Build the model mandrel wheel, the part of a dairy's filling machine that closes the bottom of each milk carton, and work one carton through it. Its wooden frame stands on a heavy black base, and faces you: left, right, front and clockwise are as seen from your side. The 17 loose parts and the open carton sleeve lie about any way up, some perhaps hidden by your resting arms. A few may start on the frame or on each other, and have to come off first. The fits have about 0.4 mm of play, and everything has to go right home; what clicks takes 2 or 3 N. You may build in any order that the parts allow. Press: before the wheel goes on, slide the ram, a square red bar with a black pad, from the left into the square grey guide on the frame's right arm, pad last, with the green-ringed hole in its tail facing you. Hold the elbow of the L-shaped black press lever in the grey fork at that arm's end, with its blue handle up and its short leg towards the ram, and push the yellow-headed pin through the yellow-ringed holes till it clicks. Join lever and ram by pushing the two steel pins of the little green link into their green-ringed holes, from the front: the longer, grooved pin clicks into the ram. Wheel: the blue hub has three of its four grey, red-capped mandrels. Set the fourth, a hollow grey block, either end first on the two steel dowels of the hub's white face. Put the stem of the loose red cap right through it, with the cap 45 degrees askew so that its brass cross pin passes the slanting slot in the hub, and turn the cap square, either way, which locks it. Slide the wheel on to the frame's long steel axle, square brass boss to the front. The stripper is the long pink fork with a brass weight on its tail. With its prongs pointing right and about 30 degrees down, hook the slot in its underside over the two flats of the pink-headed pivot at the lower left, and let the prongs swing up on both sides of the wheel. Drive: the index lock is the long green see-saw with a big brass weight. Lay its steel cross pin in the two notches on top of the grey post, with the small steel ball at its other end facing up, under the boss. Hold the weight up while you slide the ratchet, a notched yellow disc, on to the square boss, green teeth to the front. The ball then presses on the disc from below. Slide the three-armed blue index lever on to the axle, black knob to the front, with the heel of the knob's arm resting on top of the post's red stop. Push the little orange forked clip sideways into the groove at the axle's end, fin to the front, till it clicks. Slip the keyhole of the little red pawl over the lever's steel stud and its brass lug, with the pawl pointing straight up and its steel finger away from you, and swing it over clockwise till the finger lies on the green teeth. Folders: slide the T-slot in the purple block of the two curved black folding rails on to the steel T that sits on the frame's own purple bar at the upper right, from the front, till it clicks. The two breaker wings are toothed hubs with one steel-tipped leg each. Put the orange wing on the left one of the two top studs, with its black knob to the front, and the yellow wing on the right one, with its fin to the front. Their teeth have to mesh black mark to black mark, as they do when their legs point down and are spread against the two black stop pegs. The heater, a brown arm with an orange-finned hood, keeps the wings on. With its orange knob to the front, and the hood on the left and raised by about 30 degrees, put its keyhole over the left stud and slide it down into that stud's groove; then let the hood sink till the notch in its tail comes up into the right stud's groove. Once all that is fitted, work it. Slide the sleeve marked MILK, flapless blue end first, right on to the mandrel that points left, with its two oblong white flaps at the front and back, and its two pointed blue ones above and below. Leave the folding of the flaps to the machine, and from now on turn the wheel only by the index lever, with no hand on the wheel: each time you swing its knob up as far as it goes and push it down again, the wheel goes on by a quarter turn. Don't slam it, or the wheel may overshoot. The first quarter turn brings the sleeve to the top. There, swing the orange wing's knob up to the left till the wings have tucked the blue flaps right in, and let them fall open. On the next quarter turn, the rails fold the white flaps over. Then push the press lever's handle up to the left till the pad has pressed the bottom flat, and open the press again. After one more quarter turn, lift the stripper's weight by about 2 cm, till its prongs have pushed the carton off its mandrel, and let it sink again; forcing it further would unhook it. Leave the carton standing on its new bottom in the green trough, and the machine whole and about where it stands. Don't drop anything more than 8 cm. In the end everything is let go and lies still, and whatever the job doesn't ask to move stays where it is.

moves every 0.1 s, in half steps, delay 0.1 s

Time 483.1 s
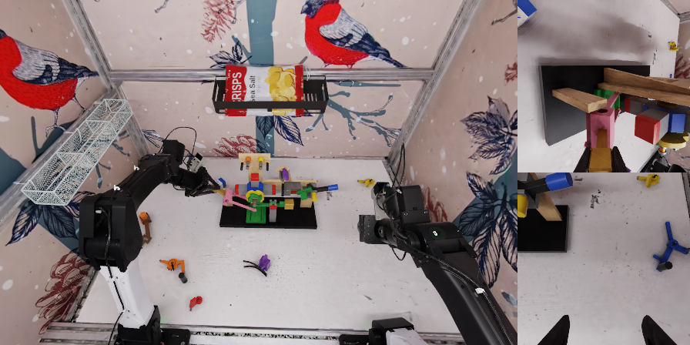C547 R569650343504581559600499494058 L458664391568570523573431497016

L510482499
L510482499
L510484499
L510484499
L510484499
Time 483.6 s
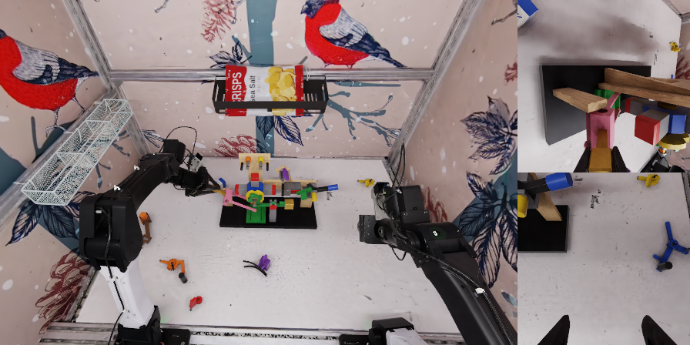C547 R569650343504581559600499494058 L458664391567571523573432498016

L510484499
L510484499
L510482499502502494490
L510482499502502494490
